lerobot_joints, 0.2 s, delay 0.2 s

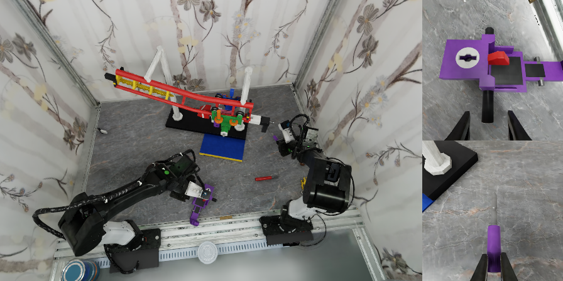R joints -22 86 37 -1 -29 -30, 351 -358 65, 69 24 -69, 33 -95 0, 14. L joints -53 80 51 -45 8 64, 158 68 83, 6 -28 -96, -87 46 -19, 40. Camera -129 -4 961, 50 -3 -86, -10 -99 -2
{"right_j1.pos": -21.6, "right_j2.pos": 85.8, "right_j3.pos": 36.9, "right_j4.pos": -0.6, "right_j5.pos": -28.7, "right_j6.pos": -29.5, "right_grip.pos": 15, "left_j1.pos": -52.7, "left_j2.pos": 80.1, "left_j3.pos": 50.7, "left_j4.pos": -44.6, "left_j5.pos": 8.0, "left_j6.pos": 64.2, "left_grip.pos": 41}

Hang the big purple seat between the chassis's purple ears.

{"right_j1.pos": -21.6, "right_j2.pos": 85.8, "right_j3.pos": 36.9, "right_j4.pos": -0.6, "right_j5.pos": -28.7, "right_j6.pos": -29.5, "right_grip.pos": 1, "left_j1.pos": -53.2, "left_j2.pos": 82.0, "left_j3.pos": 48.6, "left_j4.pos": -39.9, "left_j5.pos": 7.5, "left_j6.pos": 64.6, "left_grip.pos": 42}
